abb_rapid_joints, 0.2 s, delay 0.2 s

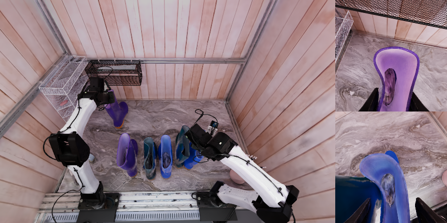R joints 44 62 72 -82 30 67, 200 -228 260, 55 -16 -82, -43 -89 -12, 60. L joints -2 108 107 -46 -3 -11, 515 307 263, 68 5 -73, 16 -98 8, 39. Camera -125 -46 900, 64 -1 -77, -1 -100 0
T_ROB_R: MoveAbsJ [44.5,61.9,72.2,-82.2,29.9,67.4], vmax, fine, tool0;
T_ROB_R: g_MoveTo 59.9;
T_ROB_L: MoveAbsJ [-1.9,108.2,107.1,-46.0,-3.2,-10.5], vmax, fine, tool0;
T_ROB_L: g_MoveTo 38.7;

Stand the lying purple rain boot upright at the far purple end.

T_ROB_R: MoveAbsJ [43.8,62.1,71.5,-82.2,28.8,66.2], vmax, fine, tool0;
T_ROB_R: g_MoveTo 60.3;
T_ROB_L: MoveAbsJ [-2.0,108.8,105.2,-44.2,-3.0,-10.8], vmax, fine, tool0;
T_ROB_L: g_MoveTo 0.0;
